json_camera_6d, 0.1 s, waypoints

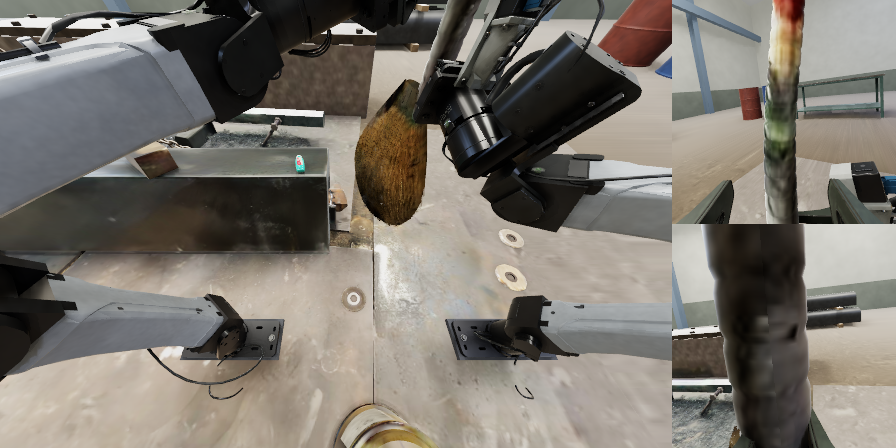R 168 -247 298, -4 -92 40, 99 0 11, 26. L 88 -279 178, 88 -47 0, 42 78 -46, 63. Camera 602, 0 -60 -80
{"right": {"position": [0.168, -0.247, 0.298], "rotation": [0.100, -0.401, -0.910, 0.994, 0.003, 0.108], "gripper": 0.026}, "left": {"position": [0.088, -0.279, 0.178], "rotation": [-0.215, -0.405, -0.889, 0.420, 0.783, -0.459], "gripper": 0.063}}

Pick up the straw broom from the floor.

{"right": {"position": [0.163, -0.234, 0.309], "rotation": [-0.006, -0.425, -0.905, 0.999, -0.050, 0.017], "gripper": 0.000}, "left": {"position": [0.093, -0.288, 0.174], "rotation": [-0.233, -0.396, -0.888, 0.440, 0.772, -0.459], "gripper": 0.062}}
